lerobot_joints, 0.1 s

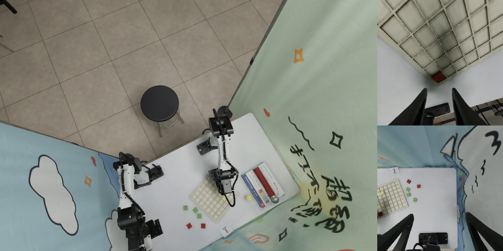R joints -12 76 98 -83 -6 -11, 277 -276 308, 50 -1 -87, -1 -100 1, 94. L joints -18 77 44 -59 9 -6, 176 143 51, -7 -15 -99, -20 -97 16, 46. Camera 133 -10 1358, -22 11 -97, 46 89 0
{"right_j1.pos": -12.4, "right_j2.pos": 76.2, "right_j3.pos": 98.2, "right_j4.pos": -82.6, "right_j5.pos": -5.6, "right_j6.pos": -11.1, "right_grip.pos": 100, "left_j1.pos": -18.2, "left_j2.pos": 76.6, "left_j3.pos": 44.4, "left_j4.pos": -58.7, "left_j5.pos": 9.4, "left_j6.pos": -6.4, "left_grip.pos": 49}

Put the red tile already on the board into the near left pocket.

{"right_j1.pos": -12.4, "right_j2.pos": 76.2, "right_j3.pos": 98.2, "right_j4.pos": -82.6, "right_j5.pos": -5.6, "right_j6.pos": -11.1, "right_grip.pos": 100, "left_j1.pos": -20.2, "left_j2.pos": 78.1, "left_j3.pos": 45.7, "left_j4.pos": -59.1, "left_j5.pos": 5.0, "left_j6.pos": 6.6, "left_grip.pos": 49}
